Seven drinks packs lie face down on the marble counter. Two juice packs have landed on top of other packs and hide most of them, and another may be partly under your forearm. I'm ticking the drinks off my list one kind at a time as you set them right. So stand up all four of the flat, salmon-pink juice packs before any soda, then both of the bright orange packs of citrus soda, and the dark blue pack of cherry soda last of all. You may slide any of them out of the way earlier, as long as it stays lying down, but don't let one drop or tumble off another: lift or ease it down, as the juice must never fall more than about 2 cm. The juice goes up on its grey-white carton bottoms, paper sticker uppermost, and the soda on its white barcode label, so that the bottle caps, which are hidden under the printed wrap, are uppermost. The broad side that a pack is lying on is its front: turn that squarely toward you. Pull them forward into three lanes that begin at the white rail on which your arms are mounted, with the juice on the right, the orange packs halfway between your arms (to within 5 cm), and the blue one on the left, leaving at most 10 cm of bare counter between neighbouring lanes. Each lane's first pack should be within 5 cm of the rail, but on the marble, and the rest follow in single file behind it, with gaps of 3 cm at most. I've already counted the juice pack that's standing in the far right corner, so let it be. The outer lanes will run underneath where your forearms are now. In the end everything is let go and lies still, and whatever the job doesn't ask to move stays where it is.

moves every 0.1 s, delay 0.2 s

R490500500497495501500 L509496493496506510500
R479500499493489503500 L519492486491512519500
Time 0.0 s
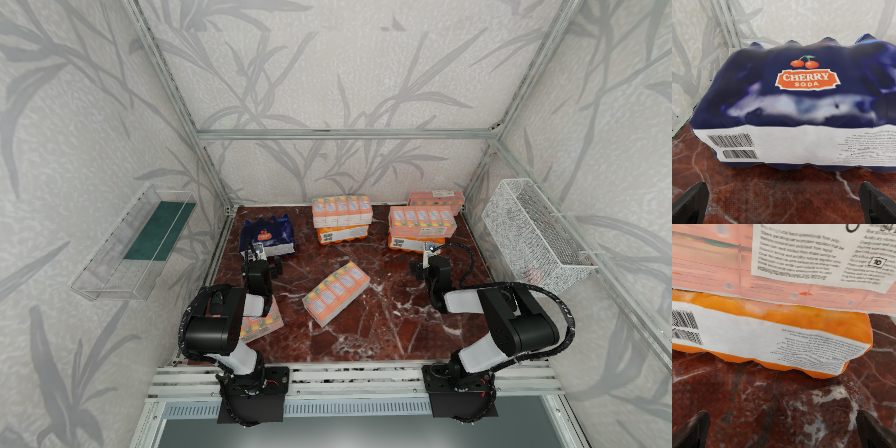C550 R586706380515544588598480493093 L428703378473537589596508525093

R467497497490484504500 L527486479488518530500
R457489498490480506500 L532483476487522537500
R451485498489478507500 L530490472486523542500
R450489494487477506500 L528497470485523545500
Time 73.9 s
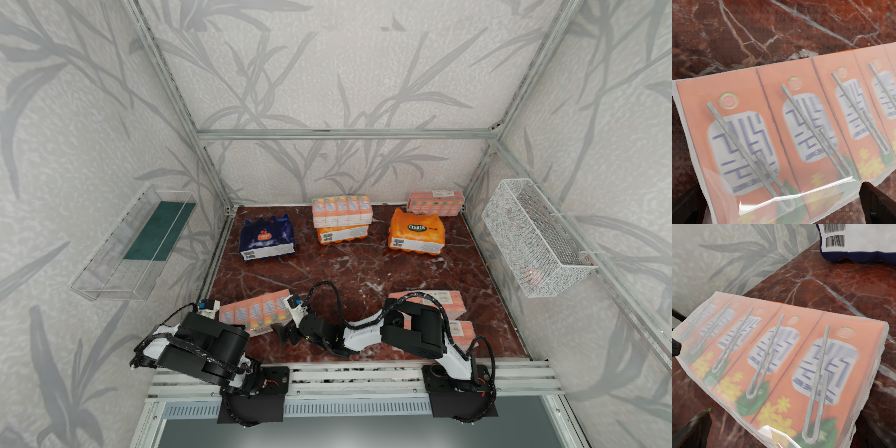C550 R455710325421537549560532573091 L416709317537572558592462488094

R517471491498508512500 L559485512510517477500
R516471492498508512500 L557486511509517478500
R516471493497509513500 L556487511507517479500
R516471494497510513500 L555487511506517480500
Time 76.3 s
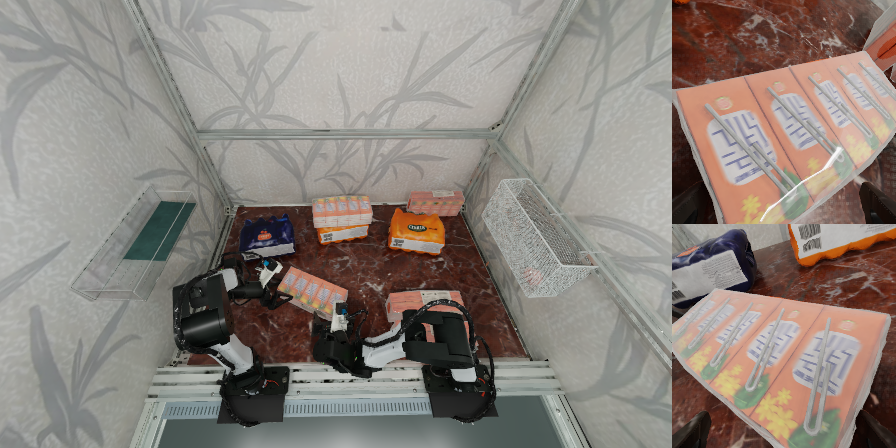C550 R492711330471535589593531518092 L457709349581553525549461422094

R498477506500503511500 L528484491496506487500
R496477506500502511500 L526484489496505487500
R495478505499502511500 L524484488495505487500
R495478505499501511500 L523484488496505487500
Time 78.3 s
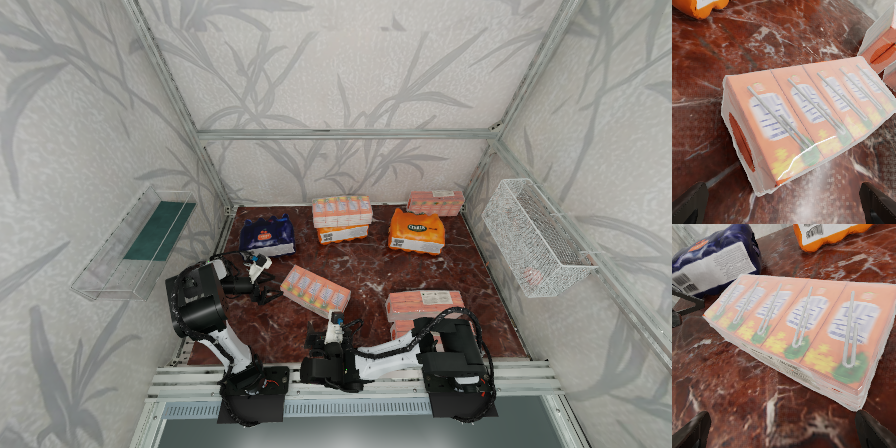C550 R487707318475543587594533511092 L448707350585547524546459421094

R536497528515514486500 L508498500512505496500
R531483518512507490500 L502495503509502499500
R523482513511504491500 L500497503506500500500
R521483511510503491500 L499498503504500500500
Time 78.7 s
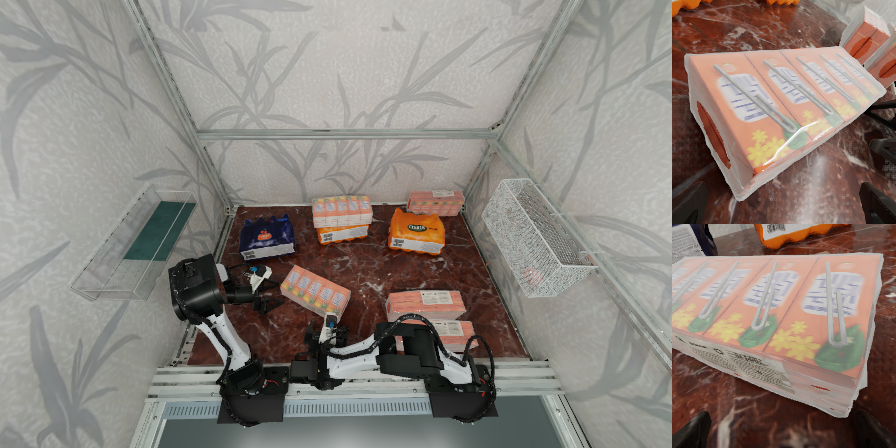C550 R490718323496540592598520495092 L451711346590538520536460415094

R521484511509503491500 L499499503503500500500
R519486509508503492500 L499499503503500501500
R516488507507502493500 L499499503
R512491506505501495500 L499500503
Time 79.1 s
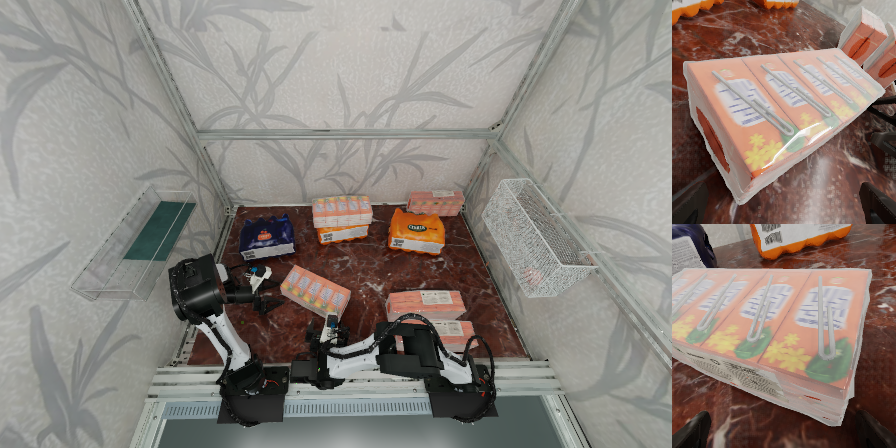C550 R492716324498536593598518495092 L451710346591537521535463414094

R507493503503501497500 L499500503
R502496501 L499500502
L499499502
R497500500
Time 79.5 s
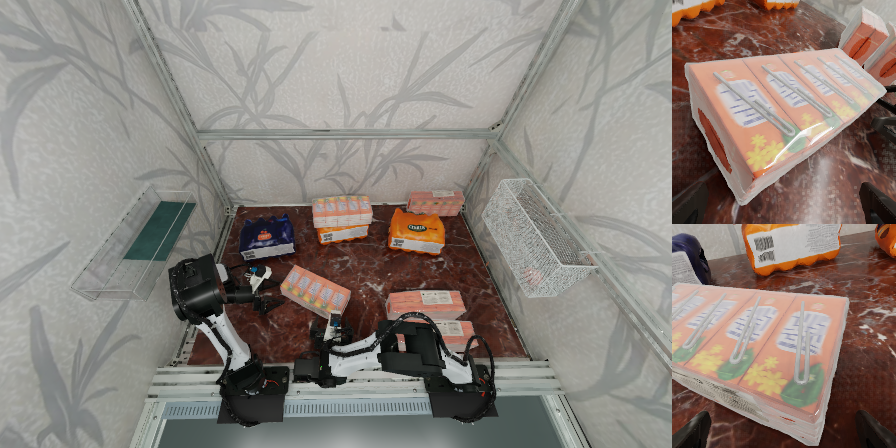C550 R496714326501531595599513494092 L451710347590537521535464414094

R496500500
R496500499
R496500499
R496501499
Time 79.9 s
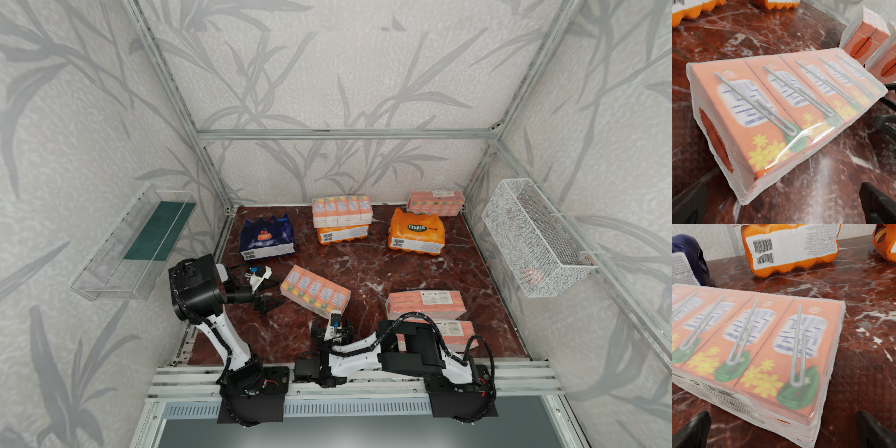C550 R496713326502531595599512494092 L451711347590537522535464414094

R498502500
R499503499
R500503499
R500503499
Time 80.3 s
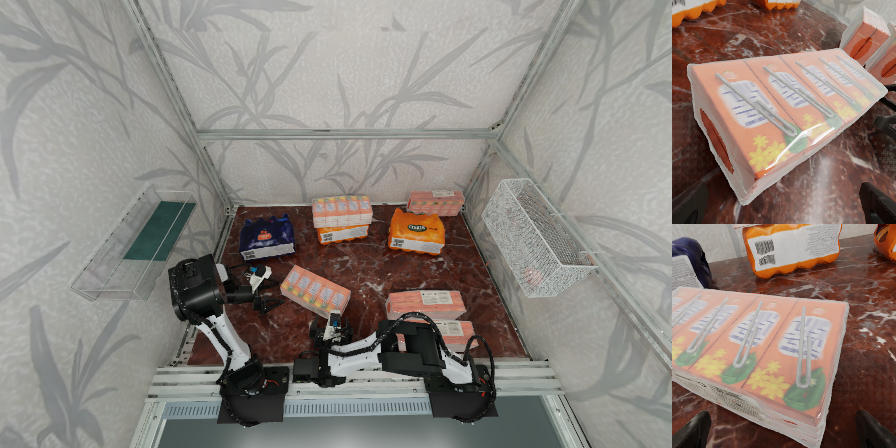C550 R495713326501531595599514494092 L451710347590537522536464414094

R500503500
R500503500
R500503500
R500503499
R494506504 L506504497
R490508507 L511507495
R487511509 L515509493
R489513509 L513508494
R491510506499499499500 L509506495498499498500
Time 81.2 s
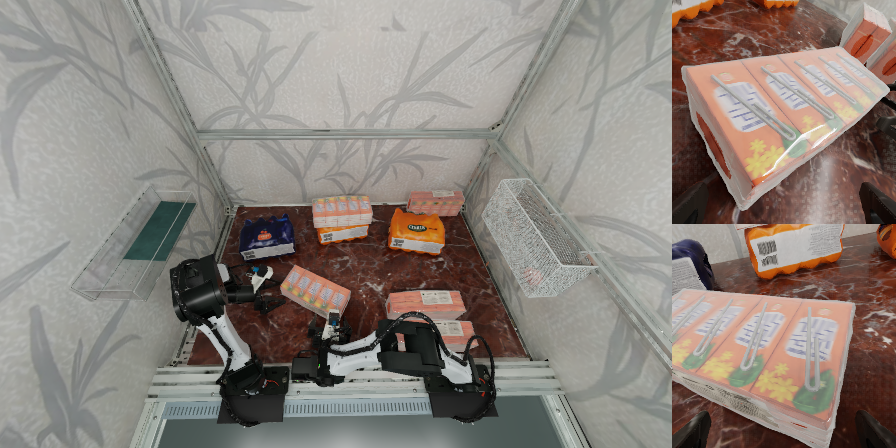C550 R493713327501531595599516494092 L453711347590538521535465413094

R492507503499499500500 L507504494497499497500
R491504502499499502500 L507503492496499497500
R490503502499499503500 L508503489495500497500
R488502502500499505500 L509503488494500497500
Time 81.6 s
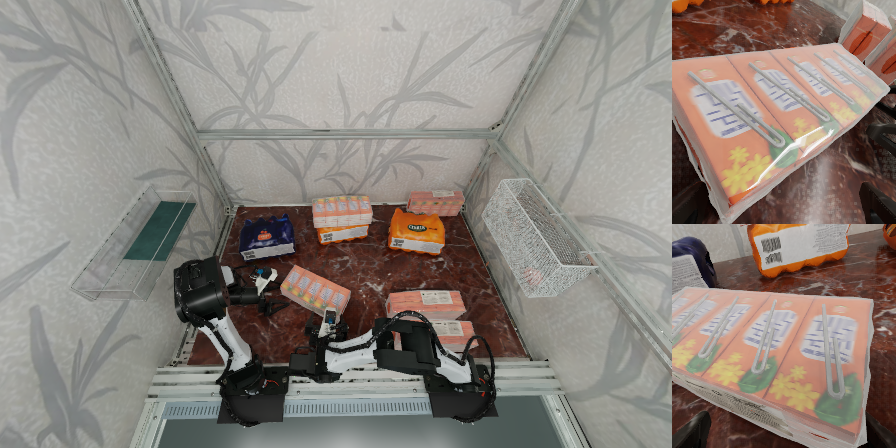C550 R491714329501531595599516494092 L455712345590538520535464413094

R487501503500500506500 L509503487493501496500
R487501503500500507500 L509503486493501496500
R486500503500500507500 L510503486493501496500
R487500503500500507500 L510503486493501496500
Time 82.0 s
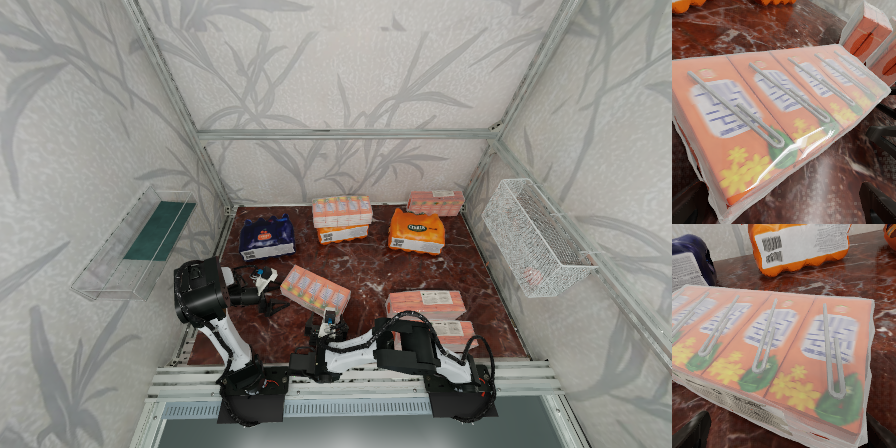C550 R491714329501531595599515494092 L455712345590538521535464414094

R486500503500500507500 L510503486493501496500
R487501502500500507500 L509503486493501497500
R487500502500500507500 L509503485493501497500
R487500503500500507500 L509503486493502497500
R487501503500500507500 L509503486493502497500
